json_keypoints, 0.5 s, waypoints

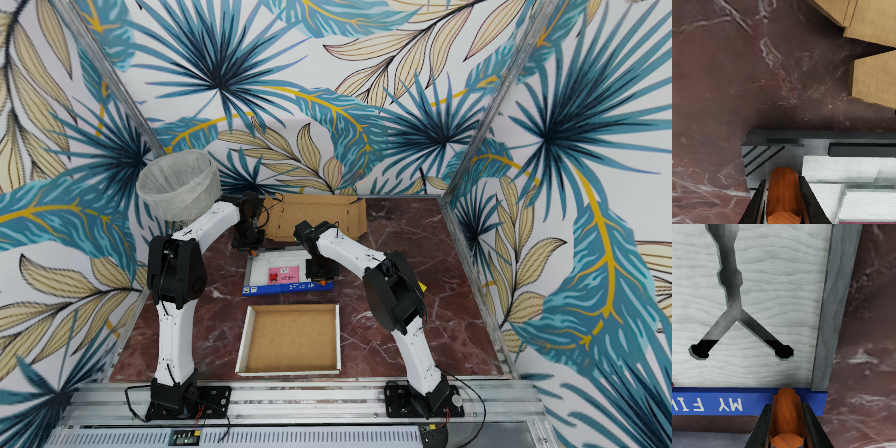R 326 -34 42, -1 -1 -100, 8 -100 1, 20. L 438 217 37, -1 1 -100, 8 -100 -1, 20. Camera -38 -64 798, 62 -1 -78, -1 -100 1
{"right": {"points": [327.8, -32.9, 161.5, 324.4, -14.2, 41.3, 327.7, -54.4, 41.8]}, "left": {"points": [438.8, 216.8, 157.2, 439.4, 197.5, 37.1, 436.0, 237.4, 37.3]}}

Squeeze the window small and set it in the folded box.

{"right": {"points": [328.4, -15.5, 165.0, 328.0, -5.0, 45.1, 329.1, -25.0, 45.0]}, "left": {"points": [421.2, 193.7, 163.8, 422.0, 184.4, 43.7, 420.9, 204.4, 43.8]}}
